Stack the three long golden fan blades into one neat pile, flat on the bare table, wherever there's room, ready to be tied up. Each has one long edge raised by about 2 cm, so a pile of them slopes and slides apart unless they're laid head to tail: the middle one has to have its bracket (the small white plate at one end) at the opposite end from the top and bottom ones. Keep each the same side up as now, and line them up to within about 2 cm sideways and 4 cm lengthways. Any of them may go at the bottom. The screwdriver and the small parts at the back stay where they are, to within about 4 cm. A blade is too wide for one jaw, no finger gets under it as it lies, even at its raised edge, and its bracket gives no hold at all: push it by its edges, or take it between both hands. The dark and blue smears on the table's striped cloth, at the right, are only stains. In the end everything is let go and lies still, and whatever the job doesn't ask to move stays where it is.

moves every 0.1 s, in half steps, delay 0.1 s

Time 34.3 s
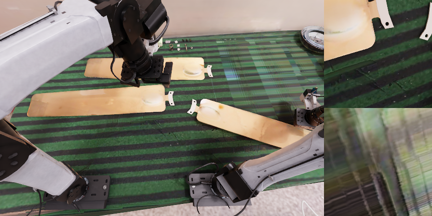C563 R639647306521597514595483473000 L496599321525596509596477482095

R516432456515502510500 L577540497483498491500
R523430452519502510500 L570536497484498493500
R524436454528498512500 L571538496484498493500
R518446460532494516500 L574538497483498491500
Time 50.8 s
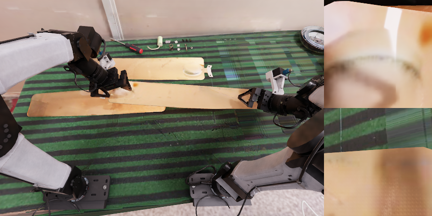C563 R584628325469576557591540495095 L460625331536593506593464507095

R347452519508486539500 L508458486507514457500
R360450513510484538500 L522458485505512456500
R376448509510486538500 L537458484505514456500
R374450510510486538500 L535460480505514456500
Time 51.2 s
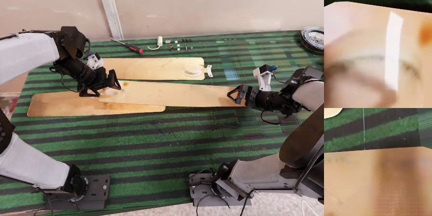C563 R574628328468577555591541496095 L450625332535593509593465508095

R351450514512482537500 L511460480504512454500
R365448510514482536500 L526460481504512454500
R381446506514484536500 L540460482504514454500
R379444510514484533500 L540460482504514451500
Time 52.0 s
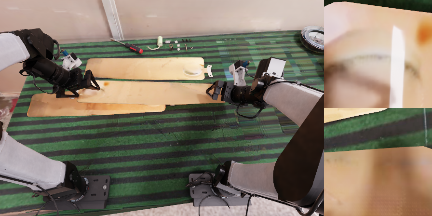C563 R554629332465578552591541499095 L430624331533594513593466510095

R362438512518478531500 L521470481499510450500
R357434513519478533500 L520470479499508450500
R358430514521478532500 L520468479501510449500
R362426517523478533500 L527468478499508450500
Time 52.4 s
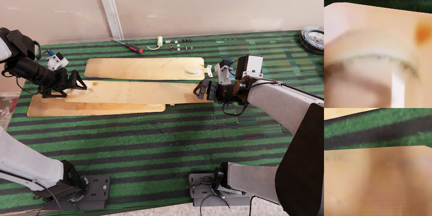C563 R542630333465580549591540500095 L418624331533593514593466510095

R358422517523478533500 L526472476498508448500
R356422518524478534500 L525474474498508448500
R377420520526478533500 L545474474496508449500
R387418521527478535500 L555474475496508449500
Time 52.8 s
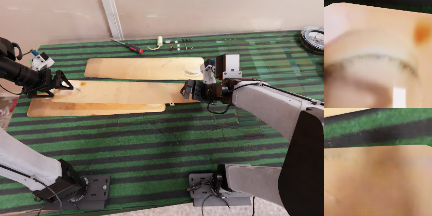C563 R530631333465581547592540501095 L406624331533593516593465510095

R381418522526480538500 L551476473494508450500
R356416523527480540500 L530478471495504452500
R368416523527478540500 L541480472494504450500
R379416523526480541500 L553480472494504453500
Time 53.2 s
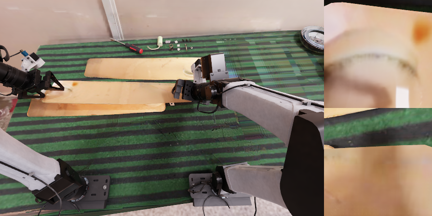C563 R521631333465581547592540501095 L397625331533593517593465509095

R374412526525482543500 L551480473494506453500
R381408526527480542500 L559478473494504453500
R392404529529478543500 L567480473491504452500
R389396536532480544500 L565482469491504452500
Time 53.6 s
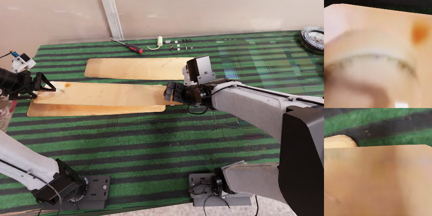C563 R514633332464582544591541499095 L391625330533593518593465508095

R395394537534480543500 L572480473492504454500
R397392538534478543500 L575480473492502454500
R415396542532484539500 L553486476492502466500
R437414539526496529500 L509496483496502481500
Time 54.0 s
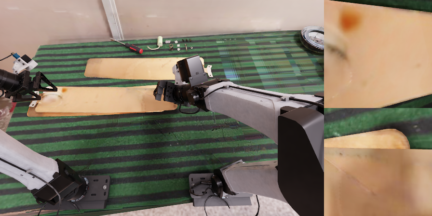C563 R504629332453577544587549506095 L396623328545588516588453509095

R436426532521500525500 L485502486496502489500
R436428530520500523500 L472504488499502494500
R451428535522502522500 L474502487
R460428539523504519500 L479500484
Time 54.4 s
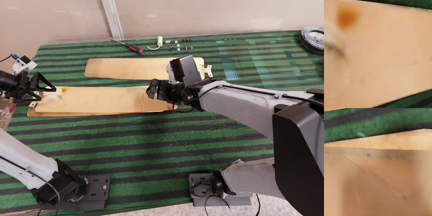C563 R497628331449575543584554507095 L395624328548586515586450509095

R462428538523504519500 L483500487
R461430536523502519500 L483502487498504497500
R463430535523502519500 L482504485
R467430535523502517500 L488504484
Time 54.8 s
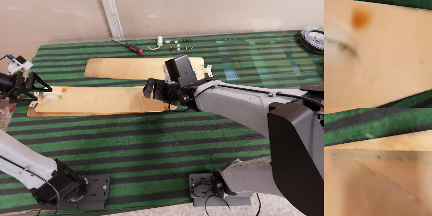C563 R494628332448574543583555505095 L391624328548586516586450508095

R467428535523502517500 L486504483
R464428534524502518500 L486502483497502499500
R469430534523500519500 L488502484
R473430534522500518500 L493502483
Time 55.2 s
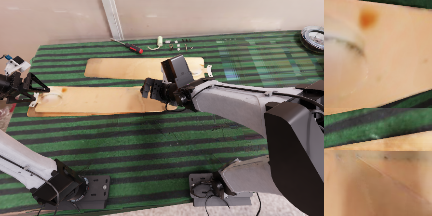C563 R492627332448574544583556504095 L389624328548586516586450507095

R479430535523500517500 L495502487
R479430535523500517500 L497502486
R479432533523500517500 L497502486
R479432533523498517500 L498502488
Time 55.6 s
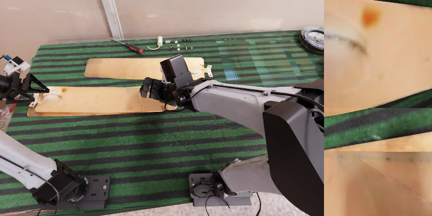C563 R491627332448573544583556503095 L389624327548586516586450507095

R482436529522498515500 L499502491
R487446521518498511500 L500502496
R491462512512498509500
R496478505506498506500
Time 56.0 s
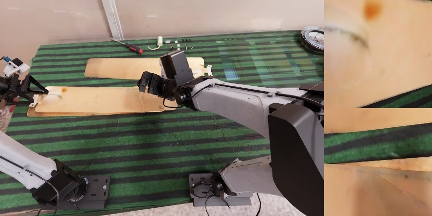C563 R489622336445568549580560507095 L388624326549586514586450507095

R497494499
R500502496
R500504496
R501504497
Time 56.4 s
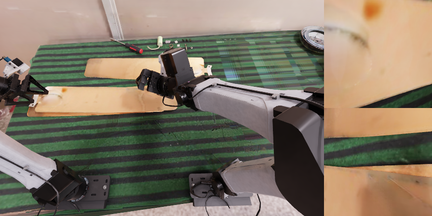C563 R488619336443564551578562510095 L388624326549586514586450507095

R501504497
R503504498
R502504496
R501504497
R501504497
R503504498
R503504498
R502504496
R501504497
R501504497
hold
R524516493492500491500 L493506504506500503500
R547530489484500484500 L486512508513502506500
R565540486478498478500 L481520511520502511500
R569544484474496475500 L482524513523504512500
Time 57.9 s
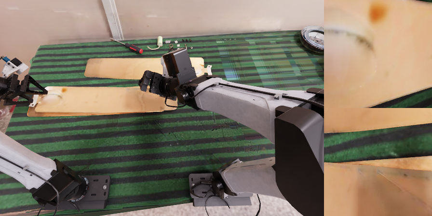C563 R490620335445568549580560508095 L387625326548586516587451507095

R565544481474494475500 L482522517529504514500
R562546480474492475500 L479512524532506516500
R545542481477492481500 L485500522529504514500
R537548481478492482500 L485498522527504515500
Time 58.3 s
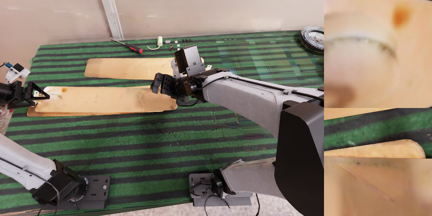C563 R503626334454579540586550500095 L384632326544587521589454503095

R531548482480494486500 L490500522526504513500
R533548486483494487500 L490502519525504511500
R529542490484496488500 L491500517522504510500
R518540492488496491500 L493500516518502508500
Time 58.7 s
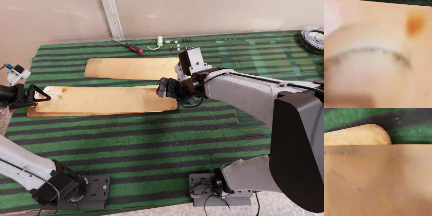C563 R508631332459585533590544498095 L382635327541587527591458499095

R509536495492496493500 L499500514516502507500
R503534498495496496500 L502502512514502504500
R502534499 L505502509513502502500
R502536499 L506504510511502503500
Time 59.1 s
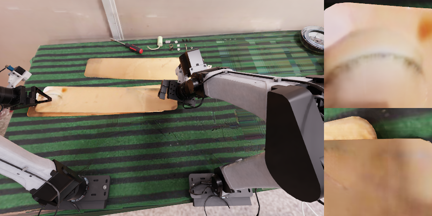C563 R509634331460586530590543498095 L381637328539587529592460497095

R502540496 L507506508510502501500
R502536496 L507504508510502501500
R502530496 L507500508510502501500
R502524496 L508498507507502500500
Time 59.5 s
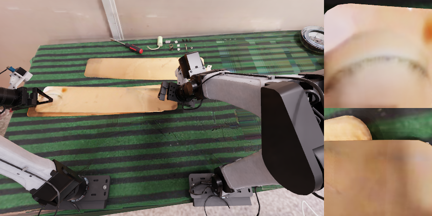C563 R509637331460586530590543498095 L381639328538587531592461496095

R502522496 L508496507507502500500
R503524494494500497500 L508494507507502500500
R503520494494500497500 L508494507506502499500
R502512496 L507494505506502499500
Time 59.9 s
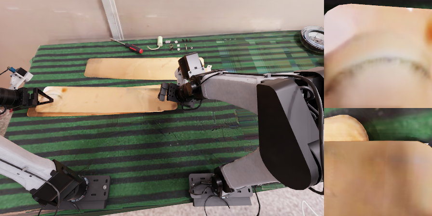C563 R509638331460587530591542498095 L381640329538587531592461496095

R501504497 L506490506505502501500
L505492504
L502490503
L498492504
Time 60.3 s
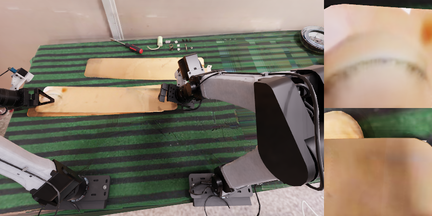C563 R509639331461587529591542497095 L382640329539586533592461495095

L498496501
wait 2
R493500500 L509500499
R483498498 L518500499
R478498499 L523502500
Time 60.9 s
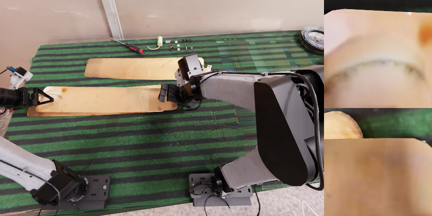C563 R509639331461588529591541497095 L382639329538586534592461495095

R473496502 L526502501
R473490506501500506500 L530502499498498492500
R467482510502496512500 L537502493494498485500
R459472512505494518500 L547500489490500478500
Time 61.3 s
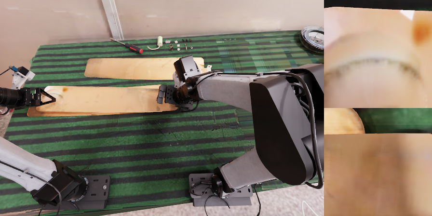C563 R508641330463589528592539497095 L384638329536586535593464493095

R452468513507492521500 L555498487490500474500
R448464514507490524500 L561498486489500472500
R448464514507490524500 L561498486489500472500
R443460514508488526500 L565496486489500469500
R437458515510488529500 L572494484487500466500
R433454515511486531500 L578492483488500463500
R428450516512484532500 L581492481487500461500
R428448516512484532500 L583490480486500460500
R428450516512484532500 L583490480486500460500
R428450516512484532500 L583490480486500460500
R428450516512484532500 L581490481486500460500
R428450516512484532500 L583490480486500460500
R428450516512484532500 L584490482486500460500
R428450516512484532500 L581490481486500460500
R428450516512484532500 L581490481486500460500
R428450516512484532500 L581490481486500460500
R420448518512482532500 L576490480486500460500
R413446522510482533500 L569492476486498460500
R401442524510478533500 L559492471486496460500
R393438527511476535500 L551492468486494460500
R398438524511478535500 L556494468486494460500
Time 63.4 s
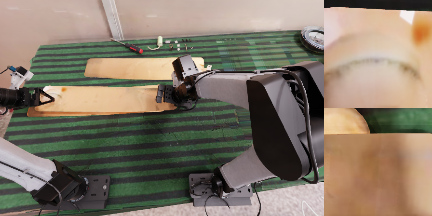C563 R506641331463589527592539498095 L382638329535586536593464494095

R401440520510480533500 L559496471488496459500
R404442518510480533500 L563500473487498457500
R402444517510480533500 L563500473487498457500
R403444519510480533500 L564500475487498457500
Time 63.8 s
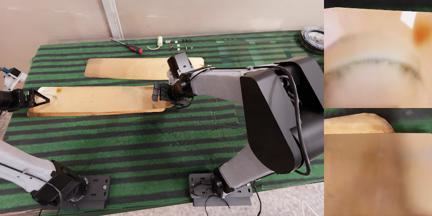C563 R502640332462589526592539501095 L379637327534586537593465497095

R404444518508480534500 L566502474487498457500
R405442520508480534500 L566504474486498455500
R406442517508480534500 L568506475486498455500
R411442514508482534500 L572506477486500455500
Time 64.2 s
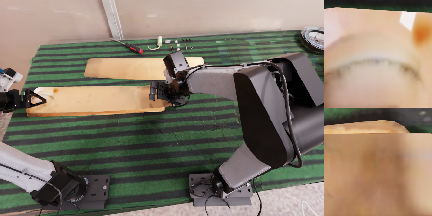C563 R500640333462589526592539503095 L377637326533586538594465499095

R415444509508482534500 L576506480487500457500
R417444508508482534500 L579506480487502457500
R418444510508484534500 L580506482487502457500
R417444508508484534500 L580506482487502457500
R418444510508482534500 L580506482487502457500
R418444510508482534500 L580506482487502457500
R418444510508482534500 L580506482487502457500
R419444507508484534500 L579512480487502457500
R419444507507484533500 L579518480486502455500
R421446506507484533500 L580522479486502455500
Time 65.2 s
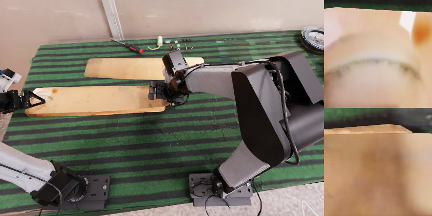C563 R499640334462589525592539503095 L376637326533586538594465499095

R420446505507484533500 L580524479486500455500
R433454508507486528500 L566516483488500463500
R445464509507490524500 L552512486489500469500
R457472509506492519500 L540510489491500475500
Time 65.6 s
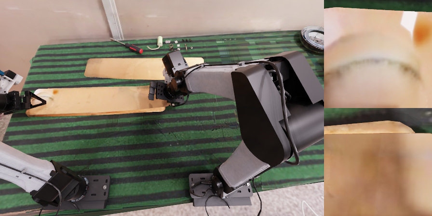C563 R499640334462589525592539503095 L376638325534586538593464499095

R468480509503496514500 L526508492492498482500
R483486510503498510500 L513504495493498488500
R493494508503500505500 L498502497494498494500
R504490511504500507500 L488500495494498494500
R515488514504500507500 L477500492496498493500
R516468512503500505500 L475488493496498493500
R517448509 L478478490493498492500
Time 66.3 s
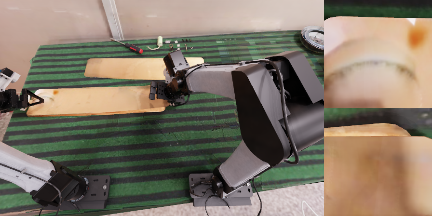C563 R501641334461589525592539502095 L374635326533586538593464499095

R504420495503498498500 L492456486493498500500
R495390491507496492500 L503440485492500507500
R492374486508496486500 L509426479491500512500
R493380476507498480500 L504406479493500520500
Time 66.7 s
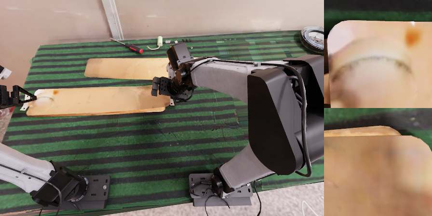C563 R502632334463590525593537502095 L372629325532587538594465500095

R501422474502500483500 L498430485493498516500
R510458478498504488500 L498466489492498509500
R515482487496506493500 L498500489489498502500
R509484495 L498512489488496500500
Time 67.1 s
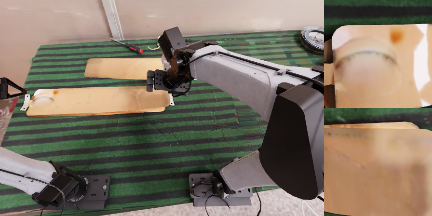C563 R501622331469592525595530506095 L373617324525588539596473499095

R504480502 L496512493490496499500
R500478504504504502500 L497512495490496499500
R498476508505504504500 L497510495493498500500
R497478506506502503500 L497508499
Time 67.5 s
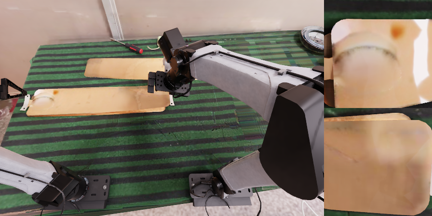C563 R502622330471593524596529504095 L373617323525589537596473500095

R497484506 L496506500
R499494503 L497506502
L498504501
hold
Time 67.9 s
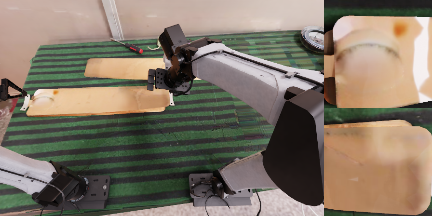C563 R501619331470592527595530504095 L372618323525590536596473501095

hold
hold
R517504522 L518502527501500497500
R534504543499500503500 L536504551
R548506560500502504500 L550504571502500496500
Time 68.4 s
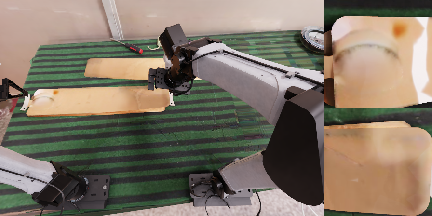C563 R502619331470592527595530504095 L373618323525590535596473501095

R534516543 L534502555
R530522536495494503500 L526502554505494497500
R531522542496492505500 L529504559506492494500
R538520554499492505500 L538506575508494493500
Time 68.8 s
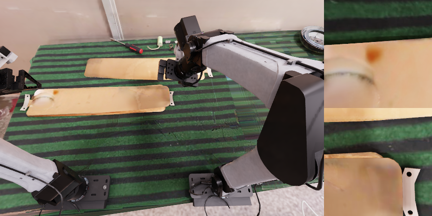C563 R510618341471591530595531500095 L381619333528590533596471500095

R532520539498492504500 L533502562509496495500
R528520537498492504500 L532500564509496495500
R529520543497492506500 L533498566509494495500
R538522554497492506500 L540500578508494493500
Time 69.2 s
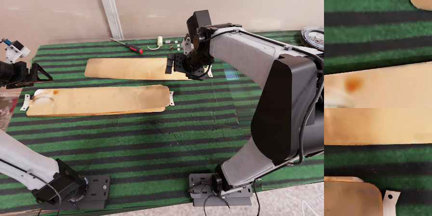C563 R517619348470590531595532499095 L388621340529590533595469499095

R531524538494494506500 L534500563509496495500
R528526532494492506500 L535502565508496493500
R529526534494492506500 L534502568509496492500
R539528547495492507500 L539504579509496492500
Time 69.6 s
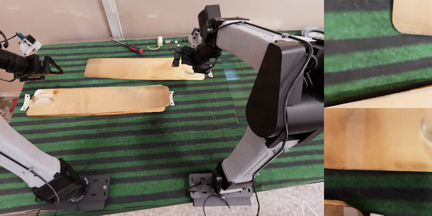C563 R524619358468589533594534499095 L394622351531589534594467500095

R532530532494494506500 L533502562509498495500
R531532530492494507500 L536502562510498494500
R529532534492492507500 L536500567510496494500
R538534550495494507500 L542504582509496492500
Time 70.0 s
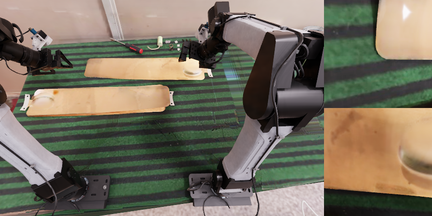C563 R530621364468589533594535498095 L401623358533588535594466499095

R530534531492494507500 L532504564508496493500
R531538526492494507500 L537508564508498493500
R529538530493494508500 L537508564508496493500
R532540539493494508500 L537508573510496494500
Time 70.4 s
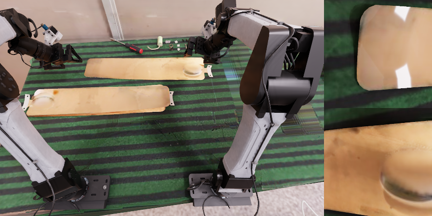C563 R537622374466588534593536498095 L407626369534587536593463500095

R529542530493494508500 L530508561510496494500
R520546519491494508500 L529512550509498495500
R510548510491492508500 L519512545509498495500
R508548509492494507500 L516514544509498495500
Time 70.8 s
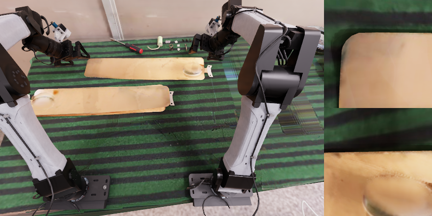C563 R543625381465587535593538498095 L413629376535586537592462500095

R508548507492494507500 L513514539509498495500
R507544505492496507500 L515510535509500495500
R506538506495494507500 L512504532510500497500
R504538502495494507500 L511502531510500497500
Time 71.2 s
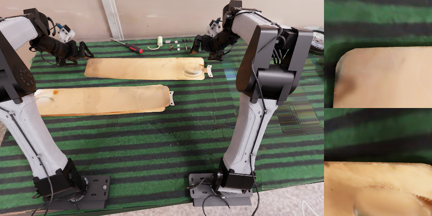C563 R545628383465587534592538497095 L415632380536585537592461501095

R503538501492494507500 L510502529508500498500
R503538505494496506500 L510504529508500498500
R502538503494496506500 L509504527508500498500
R500536496492496507500 L506502522508500498500
